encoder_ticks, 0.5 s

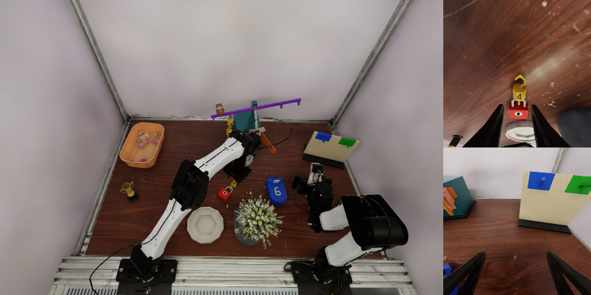R joints 3 91 10 64 11 0, 355 -321 77, 94 -15 -29, -14 -99 7, 92. L joints -42 142 132 -84 -1 -1, 342 -4 56, -4 6 -100, -66 -75 -2, 43. Camera -147 63 894, 62 -1 -79, 0 -100 2
2080,3081,2165,2773,2174,2043,92,1571,3659,3554,1089,2041,2032,43

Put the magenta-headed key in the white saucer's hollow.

2080,3081,2165,2773,2174,2043,92,1598,3490,3324,1095,1948,2068,43
